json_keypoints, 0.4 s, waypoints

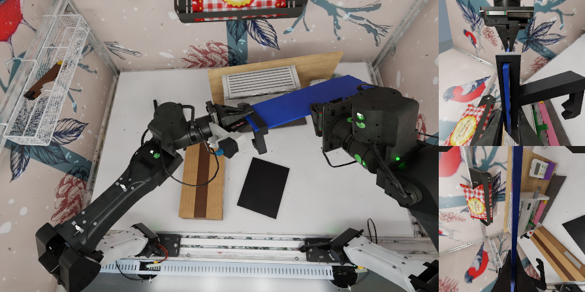R 283 -158 398, 81 29 -52, -48 -18 -86, 4. L 285 -16 365, 32 -95 -2, -49 -15 -86, 20. Camera 0 5 853, 39 8 -92, 3 -100 -8
{"right": {"points": [186.3, -192.6, 459.9, 288.8, -155.6, 408.3, 277.2, -159.8, 387.8]}, "left": {"points": [246.5, 97.3, 366.9, 275.4, -19.3, 348.0, 295.1, -13.2, 382.2]}}

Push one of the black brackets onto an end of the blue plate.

{"right": {"points": [184.6, -188.6, 462.0, 284.2, -144.8, 410.4, 274.8, -148.4, 393.1]}, "left": {"points": [250.2, 88.7, 366.9, 285.1, -26.0, 355.1, 294.9, -23.0, 372.3]}}
